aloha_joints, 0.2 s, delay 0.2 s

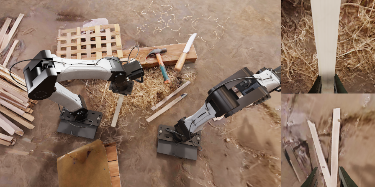R joints -52 101 70 -39 1 2, 241 -550 86, 19 -28 -94, -81 -58 1, 36. L joints -55 80 48 -54 -6 -51, 148 61 71, 13 0 -99, -6 -100 -1, 21. Camera -203 -81 872, 41 7 -91, 20 -98 2
[-0.961, 1.394, 0.839, -0.942, -0.109, -0.896, 0.23, -0.906, 1.760, 1.214, -0.676, 0.025, 0.044, 0.39]

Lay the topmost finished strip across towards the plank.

[-0.961, 1.394, 0.841, -0.942, -0.109, -0.897, 0.00, -0.949, 1.798, 1.190, -0.636, 0.015, 0.038, 0.39]
